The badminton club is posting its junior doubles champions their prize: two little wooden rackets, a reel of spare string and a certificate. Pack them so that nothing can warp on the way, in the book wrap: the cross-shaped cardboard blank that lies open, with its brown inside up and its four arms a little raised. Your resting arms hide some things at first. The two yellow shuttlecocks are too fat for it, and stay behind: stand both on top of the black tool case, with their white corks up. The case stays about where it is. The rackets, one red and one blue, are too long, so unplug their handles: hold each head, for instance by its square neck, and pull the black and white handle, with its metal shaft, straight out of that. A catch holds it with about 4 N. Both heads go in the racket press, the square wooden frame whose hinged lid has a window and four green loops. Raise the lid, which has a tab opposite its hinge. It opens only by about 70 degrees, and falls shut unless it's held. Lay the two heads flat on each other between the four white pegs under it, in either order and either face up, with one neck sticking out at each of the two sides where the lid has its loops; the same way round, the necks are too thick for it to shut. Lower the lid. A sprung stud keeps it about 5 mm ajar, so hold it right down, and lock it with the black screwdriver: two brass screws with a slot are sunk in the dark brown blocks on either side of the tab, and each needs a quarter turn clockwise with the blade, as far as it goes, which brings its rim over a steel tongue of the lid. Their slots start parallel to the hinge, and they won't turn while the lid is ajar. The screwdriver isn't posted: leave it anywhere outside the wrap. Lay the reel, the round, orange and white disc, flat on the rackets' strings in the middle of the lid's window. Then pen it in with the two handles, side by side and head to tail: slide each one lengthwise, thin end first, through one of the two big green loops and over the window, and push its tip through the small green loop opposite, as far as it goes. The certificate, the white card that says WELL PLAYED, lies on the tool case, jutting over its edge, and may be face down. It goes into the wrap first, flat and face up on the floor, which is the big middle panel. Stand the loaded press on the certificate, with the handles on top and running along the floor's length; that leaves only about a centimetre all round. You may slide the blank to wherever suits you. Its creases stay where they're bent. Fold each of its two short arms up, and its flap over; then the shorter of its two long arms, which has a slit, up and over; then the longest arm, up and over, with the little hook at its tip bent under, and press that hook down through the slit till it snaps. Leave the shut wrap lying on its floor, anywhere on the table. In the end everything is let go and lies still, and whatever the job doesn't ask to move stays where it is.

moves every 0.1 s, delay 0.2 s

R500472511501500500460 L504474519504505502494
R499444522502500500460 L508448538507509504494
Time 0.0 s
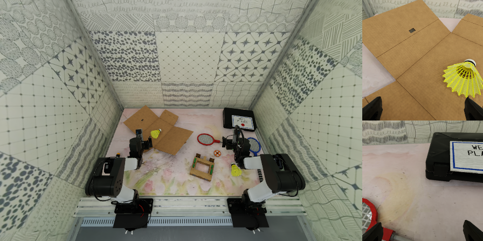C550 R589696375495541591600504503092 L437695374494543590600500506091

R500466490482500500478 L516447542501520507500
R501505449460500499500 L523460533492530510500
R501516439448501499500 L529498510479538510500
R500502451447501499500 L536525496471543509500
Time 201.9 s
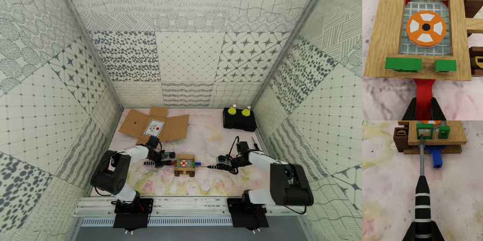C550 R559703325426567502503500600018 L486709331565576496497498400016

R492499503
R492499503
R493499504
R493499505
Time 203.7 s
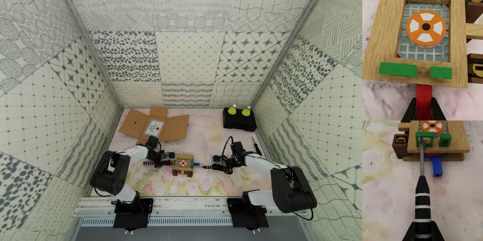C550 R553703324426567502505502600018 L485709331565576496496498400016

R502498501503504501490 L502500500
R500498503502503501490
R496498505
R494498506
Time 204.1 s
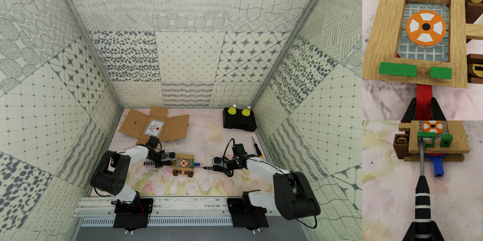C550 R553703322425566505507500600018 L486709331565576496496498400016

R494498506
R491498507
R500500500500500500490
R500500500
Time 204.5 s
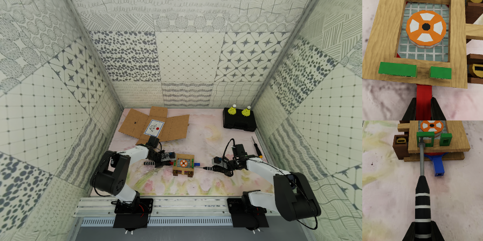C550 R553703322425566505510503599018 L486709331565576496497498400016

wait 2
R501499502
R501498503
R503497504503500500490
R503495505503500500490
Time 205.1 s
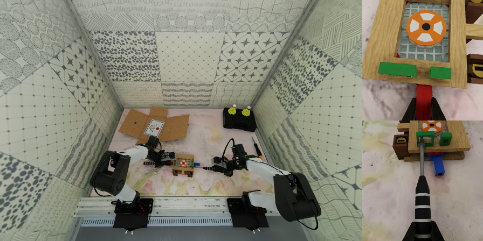C550 R553703322425566505509503600018 L486709331565576496497498400016

R503495505503500500490
R503495505503500500490
R500495505
R498495505
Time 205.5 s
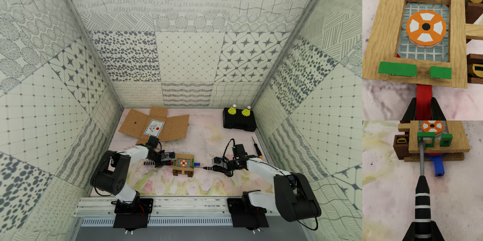C550 R553703322425566506509501600018 L486709331565576496497498400016

R495496505
R493496506
R491496506
R489497506
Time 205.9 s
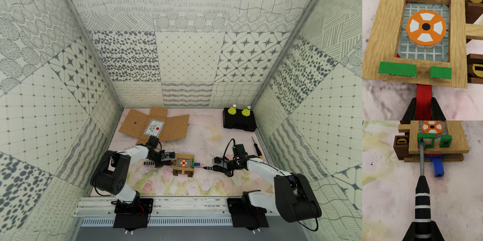C550 R553703322425566506509501600018 L486709331565576496497498400016

R500500500500500500490
R500500500
L502500499
L502500499
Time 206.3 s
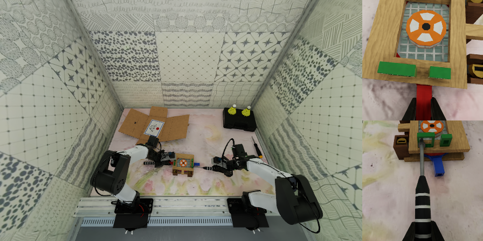C550 R553703322426567506510501599018 L486709332565576496497498400016

R500500502 L502500499
R501500503 L502500499
R502501504502500501490 L502500499
R503502505 L502500499
R503502504 L502500499
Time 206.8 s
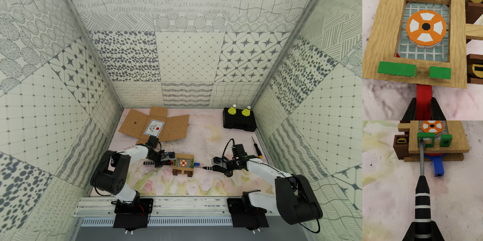C550 R553703322426567507509500600018 L486709332565576496497498400016

R502502504
R499501504
R496501504
R493500504
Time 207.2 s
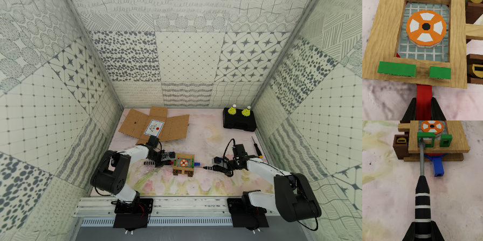C550 R553703322425566507509500600018 L486709332565576496497498400016

R491501504
R490501505
R500500500500500500490
R500500500
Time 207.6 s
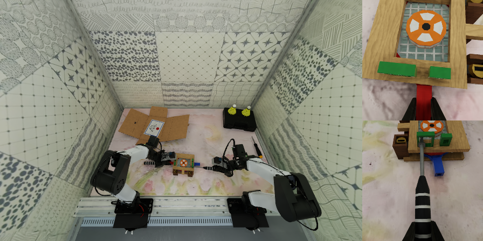C550 R553703322426567506510502599018 L486709332565576496497498400016

R501500500 L501500498
L501500498
L501500498
R500499500 L501500498
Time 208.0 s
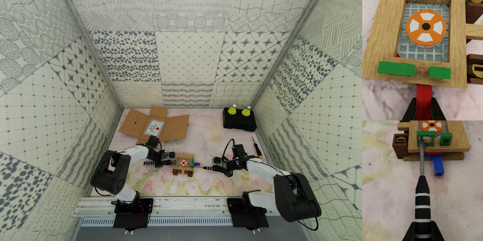C550 R553703322426567507510501600018 L486709332565576496497498400016

R501498501
R502496502500501500490
R503494503
R503494503
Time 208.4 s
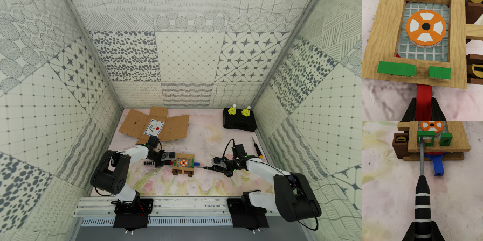C550 R553703322426566507509500600018 L486709332565576496497498400016

R503494504
R499494505 L498500499
R496494506 L498500499
R494494506
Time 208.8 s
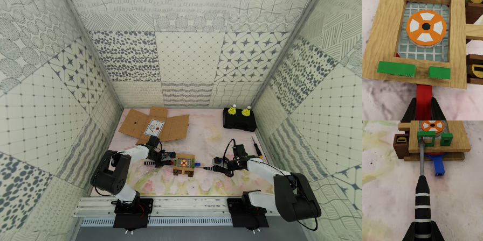C550 R554703322425566506509501600018 L487709332565576496496498400016

R492494508
R491494508
R500500500500500500490
R500500500
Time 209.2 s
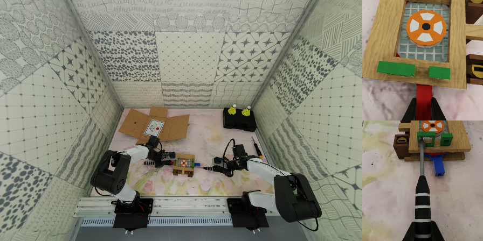C550 R553703321426567506510503599018 L486709332565576496496498400016

hold
hold
hold
R500499501500501500490
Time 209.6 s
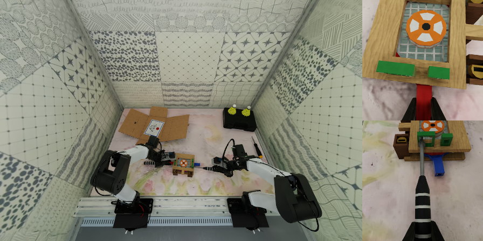C550 R553703322426567506510502600018 L486709332565576496496498400016

R501498502
R503496502501502499490
R504494503502503499490
R503494503502503499490
R503496502501503499490
R500499502
R498500502
R495500503
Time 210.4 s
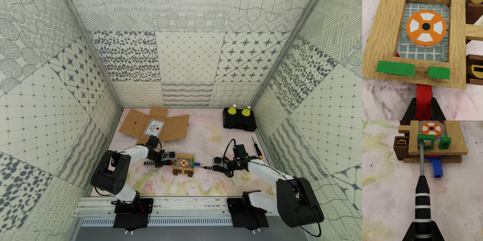C550 R553702322425566508510499599018 L486709332565576496497497400016

R493500503499502498490
R492500504
R500500500500500500490
R500500500
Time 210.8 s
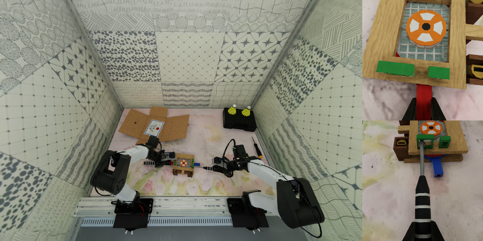C550 R553702321426567508512502599018 L486709332565576496496498400016

hold
hold
R500500500
R501500501
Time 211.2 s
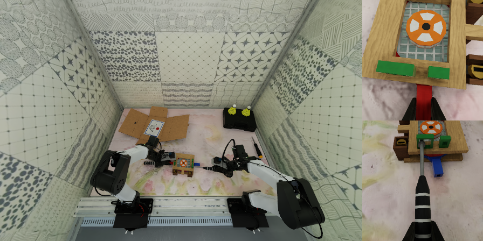C550 R553702321426567508512501599018 L486709332565576496496498400016

R502500502500500500490
R503499503
R503499504501500500490
R502498503
R498498503
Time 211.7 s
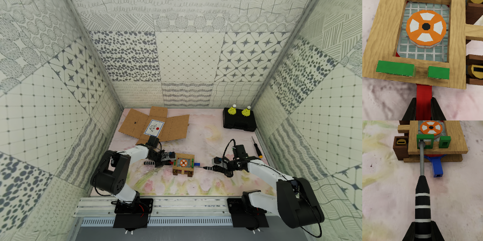C550 R553702322426566508511500599018 L486709332565576496497498400016

R495498504
R496498504
R494499504
R491499504
